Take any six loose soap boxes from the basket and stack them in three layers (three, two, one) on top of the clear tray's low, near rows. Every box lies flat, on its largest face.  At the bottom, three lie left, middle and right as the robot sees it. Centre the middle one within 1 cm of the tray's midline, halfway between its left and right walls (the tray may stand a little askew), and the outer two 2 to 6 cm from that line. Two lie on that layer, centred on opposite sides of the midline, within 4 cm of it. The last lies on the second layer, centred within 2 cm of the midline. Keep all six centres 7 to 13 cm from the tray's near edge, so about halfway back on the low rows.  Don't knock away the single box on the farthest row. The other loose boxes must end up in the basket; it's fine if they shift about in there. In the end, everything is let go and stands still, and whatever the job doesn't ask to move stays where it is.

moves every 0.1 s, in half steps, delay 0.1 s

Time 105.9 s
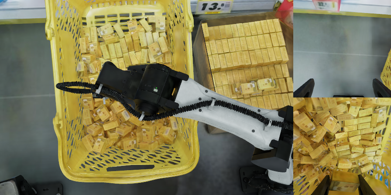C574 R499692317495587550491450586045 L402675319496589545600500509094

R532346410501474538500
R550354415500472536500
R583374434496474528500
R606388451494474524500
R627410467493476518500
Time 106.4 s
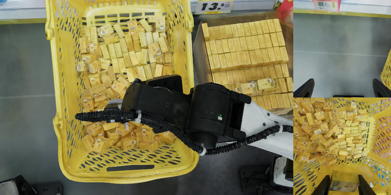C574 R506669303473583550487446583045 L402675319496589545600500509094

R636434477489476511500
R639468492488478505500
R631494497486478501500
R622522500484478495500
R610534502482476495500
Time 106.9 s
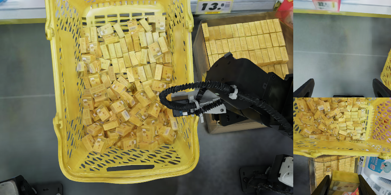C574 R534661305470584544483450585045 L402675319496589545600500509094

R598548507482476493500
R588556508483474491500
R577564513483472489500
R573568521485472487500
R566570527485474483500
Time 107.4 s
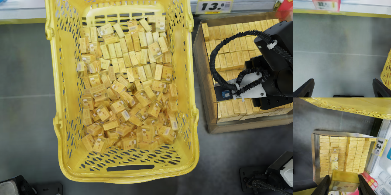C574 R558676312484594530476467591045 L402675319496589545600500509094

R560570534485474481500
R545574539483476481500
R539584543481478479500
R528582534483482483500
R522574528489486487500
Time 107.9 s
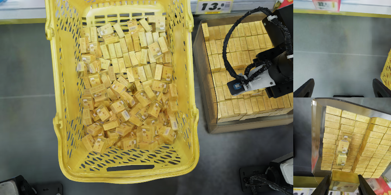C574 R572695318500599511464490593045 L402675319496589545600500509094

R513556519494490494500
R505544514498492498500
R499522512
R497506510504496504500
R498496506506498504500
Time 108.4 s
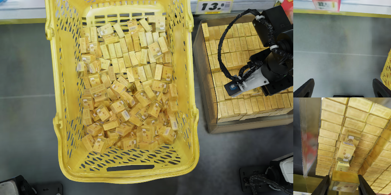C574 R575706321506600504459498591045 L402675319496589545600500509094

R500496502
R498496500
R500496498
R500494498
R500494498
R500494498
R500494498
R500494498
R500494498
R500494498
R498494498
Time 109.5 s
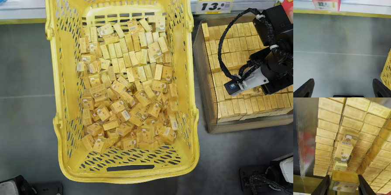C574 R575706322506600506459497591045 L402675319496589545600500509094

R496494498
R496494498
R498494498
R494504498
R490514497502498504500
R490524495
R490526497502498504500
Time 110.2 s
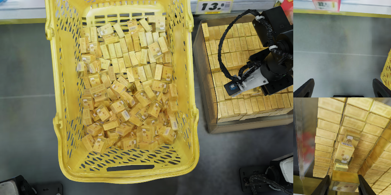C574 R575708321506600505459498591045 L402675319496589545600500509094

R492518497
R492510499504498504500
R492502499504498504500
R492496499504498504500
R492494499504498504523
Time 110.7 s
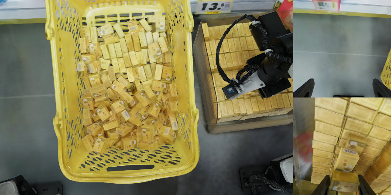C574 R575713321506600503459499591045 L402675319496589545600500509094

R494494498502498504523
R494494498502498504513
R496496498502500502500
R494496498
R494496498
R494496496
R496496496
R496496498
R496496498
R496496498
R496496498
R496496498
R496496498
R496496498
R498496498
R498496498
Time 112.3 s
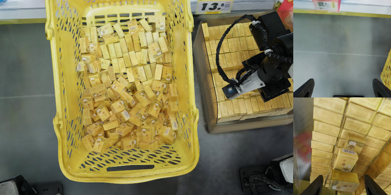C574 R575713321506600504458499591067 L402675319496589545600500509094

R498498498
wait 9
R498472496
R500446494
R510406497510502501527
R518380499518500501527
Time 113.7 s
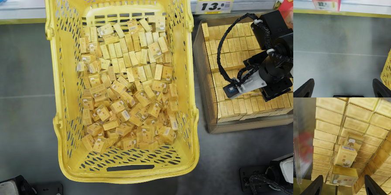C574 R575709322505600506458497591073 L402675319496589545600500509094

R530392496520500499513
R540414497518498497500
R536454494508498495500
R526476498503496492500
R516488499500496494500
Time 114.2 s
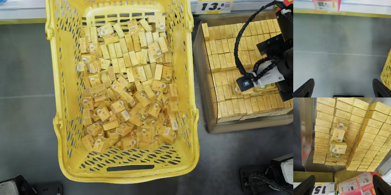C574 R578693322502598519460483590093 L402675319496589545600500509094

R514488501500496494500
R512488503502498494500
R512488503502498494500
R512488503502498494500
R512488503
R512488503
R512488503
R512488503
R512488503
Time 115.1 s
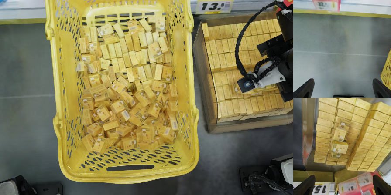C574 R578693322502598519459484590093 L402675319496589545600500509094

R512488505
R510492505
R506498502
R504500500
R504500500
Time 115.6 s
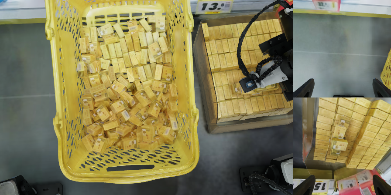C574 R579691322503598520458483589093 L402675319496589545600500509094

hold
hold
hold
hold
hold
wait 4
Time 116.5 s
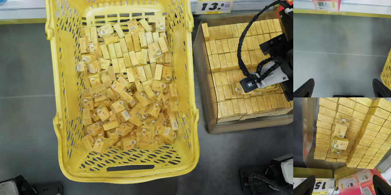C574 R579691322504598520458484589093 L402675319496589545600500509094

hold
hold
hold
hold
hold
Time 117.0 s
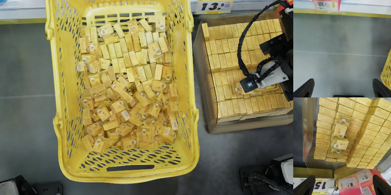C574 R579691322504598520458484589093 L402675319496589545600500509094

hold
hold
hold
hold
hold
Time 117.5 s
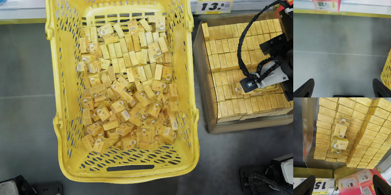C574 R579691322504598520458484589093 L402675319496589545600500509094

done
